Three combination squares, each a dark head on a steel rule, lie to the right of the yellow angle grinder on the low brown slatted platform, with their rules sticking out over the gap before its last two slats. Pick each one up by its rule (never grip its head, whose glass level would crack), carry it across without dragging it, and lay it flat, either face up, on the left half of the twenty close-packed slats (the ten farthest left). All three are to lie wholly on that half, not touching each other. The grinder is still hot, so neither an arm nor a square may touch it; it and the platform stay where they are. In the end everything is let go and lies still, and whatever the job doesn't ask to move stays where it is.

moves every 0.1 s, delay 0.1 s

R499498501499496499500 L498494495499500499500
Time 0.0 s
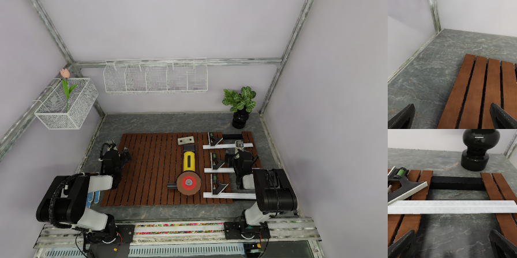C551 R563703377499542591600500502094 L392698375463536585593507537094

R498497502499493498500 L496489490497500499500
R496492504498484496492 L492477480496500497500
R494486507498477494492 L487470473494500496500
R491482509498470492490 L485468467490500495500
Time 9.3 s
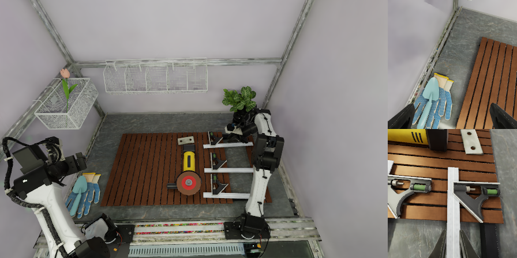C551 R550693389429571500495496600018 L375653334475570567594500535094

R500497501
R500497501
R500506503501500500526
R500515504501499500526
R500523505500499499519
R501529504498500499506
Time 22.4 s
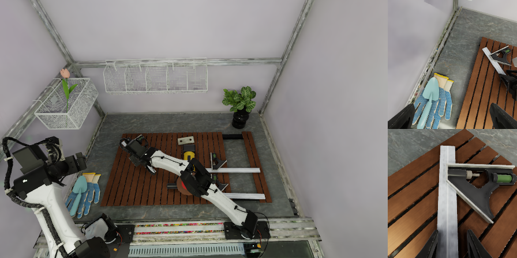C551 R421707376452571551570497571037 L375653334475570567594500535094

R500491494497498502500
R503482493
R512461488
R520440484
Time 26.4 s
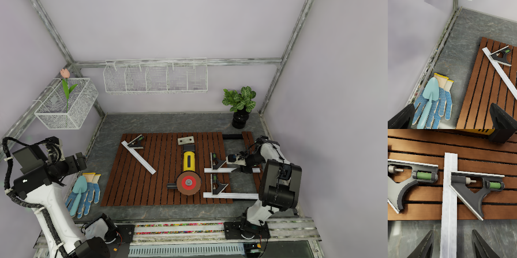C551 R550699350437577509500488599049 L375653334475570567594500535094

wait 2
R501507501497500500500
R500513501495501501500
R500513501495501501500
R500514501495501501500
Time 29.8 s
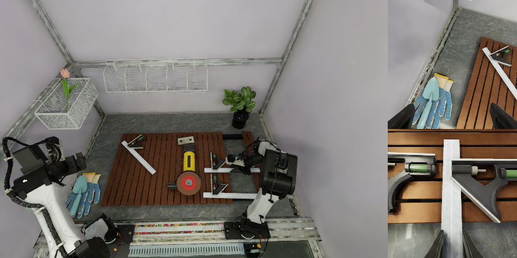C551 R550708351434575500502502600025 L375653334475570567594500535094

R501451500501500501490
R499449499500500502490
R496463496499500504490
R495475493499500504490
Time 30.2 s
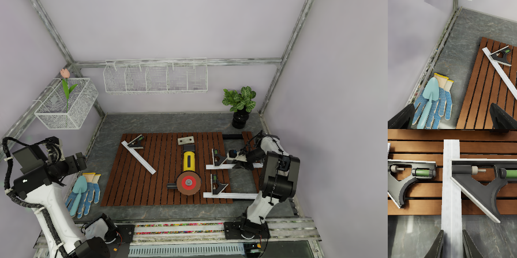C551 R552699352438578499501502600025 L375653334475570567594500535094

R494482493500501505490
R495484497502501504490
R495484499503501504490
R495484500504501504490
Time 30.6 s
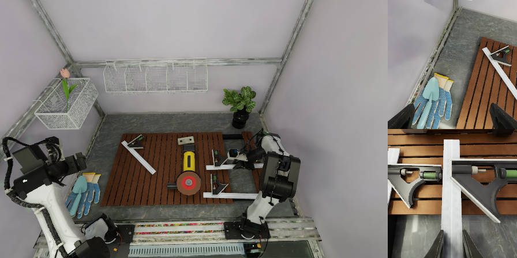C551 R552697351438578496500506600025 L375653334475570567594500535094

R495485501504501504490
R495488502503501504490
R495492503502501504490
R496496503501501504490
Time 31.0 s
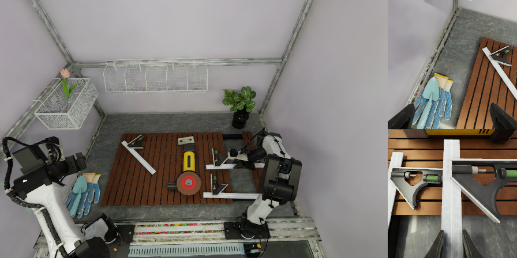C551 R552694350437577498501503600025 L375653334475570567594500535094

R497498502
R498499502
R500501501
R500501501
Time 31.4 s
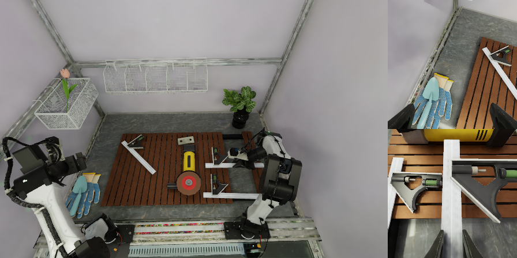C551 R551693350435576499501503600025 L375653334475570567594500535094

hold
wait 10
R500491500
R500481500
R491462502501508500490
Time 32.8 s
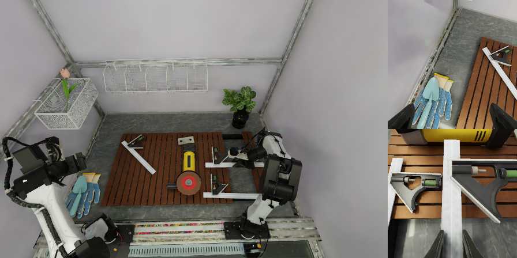C551 R551692351435576500501502600025 L375653334475570567594500535094

R482448501501515500490
R468445502502523501490
R457445507503527502490
R448459516503528504490
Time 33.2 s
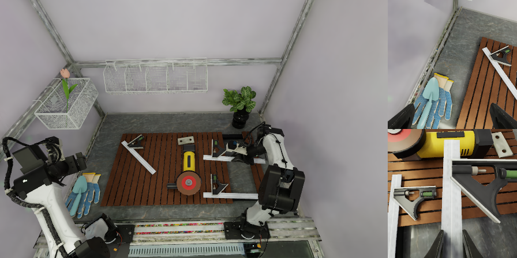C551 R546678352437577510514498599025 L375653334475570567594500535094

R446473525503530505490
R439485535504531505490
R436488545507534504490
R432484554510537504490
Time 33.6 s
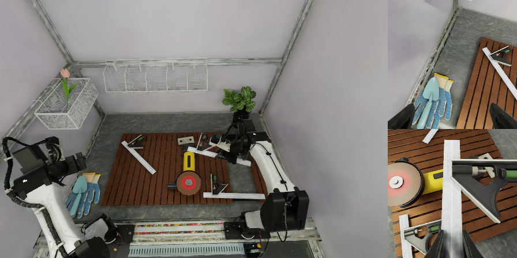C551 R525671352438576519532503595025 L375653334475570567594500535094

R431478561514540505490
R429475566515542507490
R428472569516543508490
R426464571519544510490
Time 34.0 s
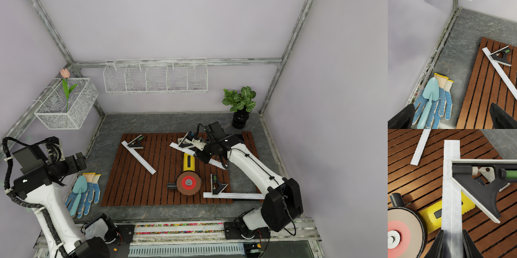C551 R501675357447580528552505585025 L375653334475570567594500535094

R425457570521543511490
R426455567522542512490
R429456563521541512490
R435461559520540511490
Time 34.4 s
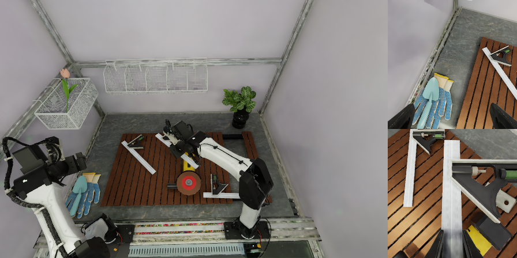C551 R478675366456580540570503571025 L375653334475570567594500535094

R442467553518538509490
R455482547517535508490
R466496542516531506490
R483511536515526504490
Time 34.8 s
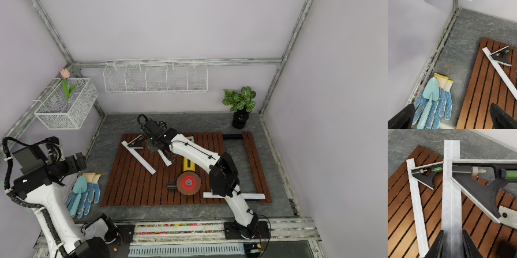C551 R452676376465577554586504551025 L375653334475570567594500535094

R492517534516521504490
R498515531517517504490
R496510532519515506490
R492505533521513508490
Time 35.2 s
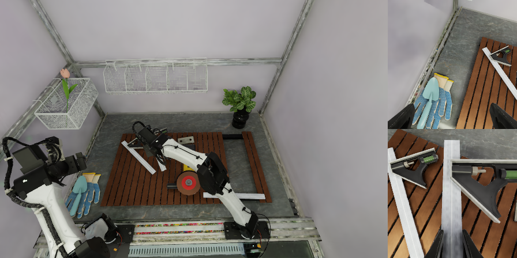C551 R450691377474580554591501542025 L375653334475570567594500535094

R491503533521512508490
R493498532521511508490
R493493531521511507490
R495487530521511507490
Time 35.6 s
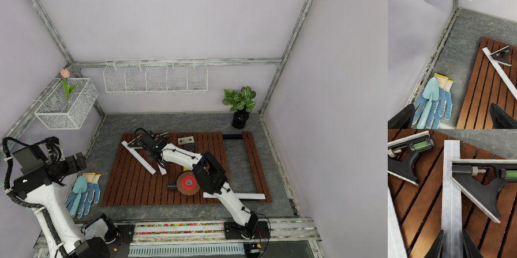C551 R449702378474580554591502541025 L375653334475570567594500535094

R495484530520511507490
R496487524517509505490
R497492518513507504490
R498497513509505502490
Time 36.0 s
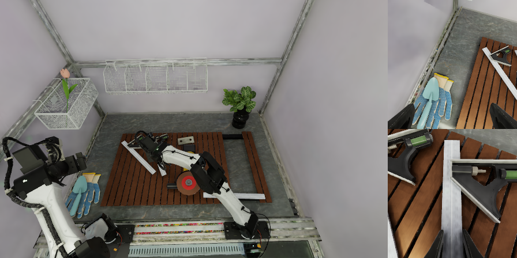C551 R448706379473579555591502541025 L375653334475570567594500535094

R498503508506504501490
R499502507506504501490
R499502508506504501490
R499502508506504501490
R499502508506504501490
R499502508506504501490
R499502508506504501490
R499502508506504501490
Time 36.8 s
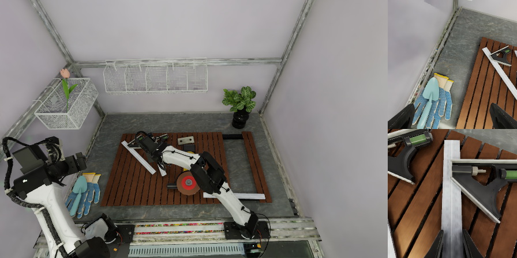C551 R448706379473579555591502541025 L375653334475570567594500535094

R499501507506504501490
R500500507505503501490
R500499506503503500490
R501498505502502500490
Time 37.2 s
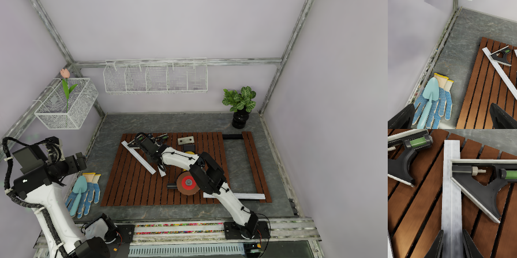C551 R447707379473577558592502540025 L375653334475570567594500535094

R502498504
R503497503
R503497503
R503497503
R502497502
R502497502
R501497501
R501498501
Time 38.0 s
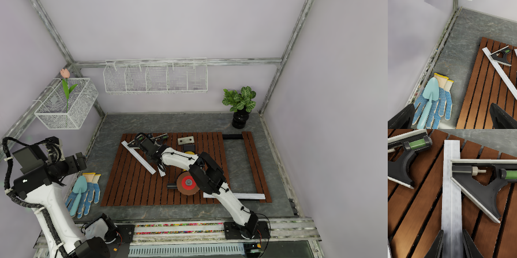C551 R447707380473576559592502539025 L375653334475570567594500535094

R501497501
R501498501
R501498501
R501498501
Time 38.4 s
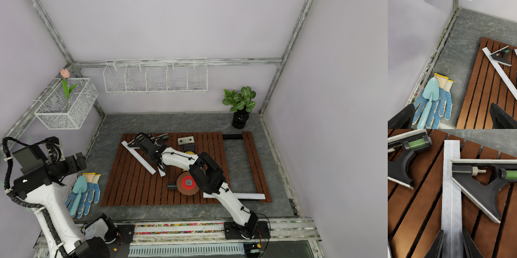C551 R447707380474576559592502539025 L375653334475570567594500535094

R501498501
R500498501
R500498500
R499498500501500500514
R500498500501500500514
R500498500501500500510
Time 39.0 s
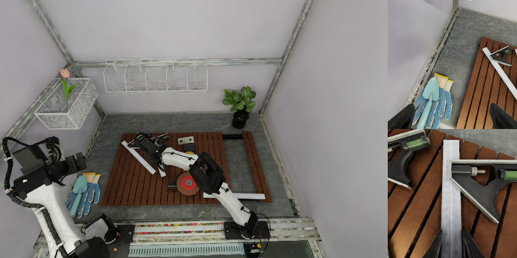C551 R448707380475576560593501538032 L375653334475570567594500535094

R498499499
R497500498
R497500498
R500491496
R502482493
R509461487
R514441480
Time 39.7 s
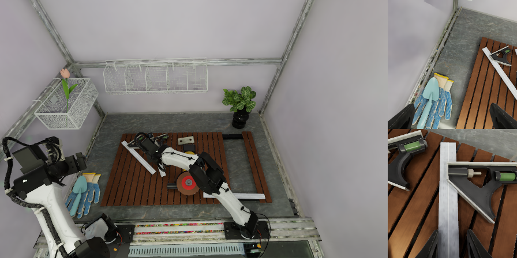C551 R448706380476576561593500537037 L375653334475570567594500535094

R525426471499496501500
R534425464499493500500
R549444456497488496500
R559464453496484493500
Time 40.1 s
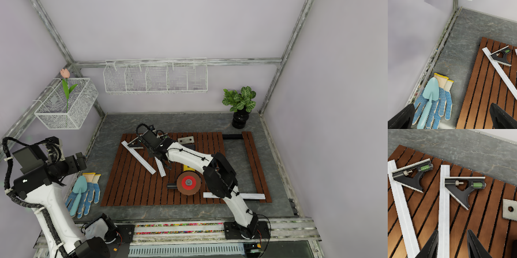C551 R454685376472573563592502538037 L375653334475570567594500535094

R567487452495480490506
R570498454496477490506
R571503456497475490506
R568503456497473492500
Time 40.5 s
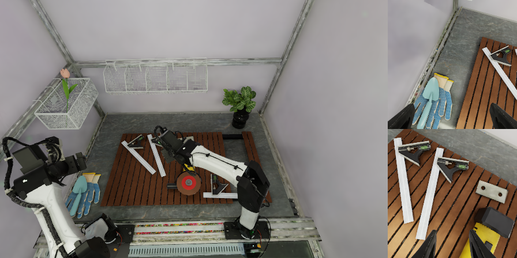C551 R477674361468576556585497553043 L375653334475570567594500535094

R564502456498472493505
R564504454497471493500
R565506452497470492500
R565509450496469491500
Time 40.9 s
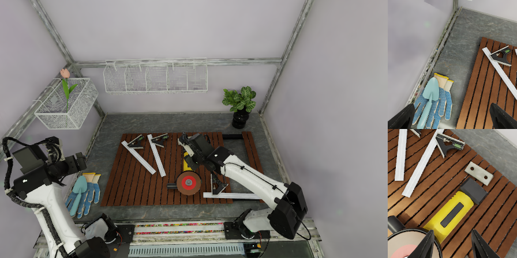C551 R498672352462577550573493567049 L375653334475570567594500535094

R565513447495468491505
R564518444494467490505
R558527443493466491500
R550534442492465492500
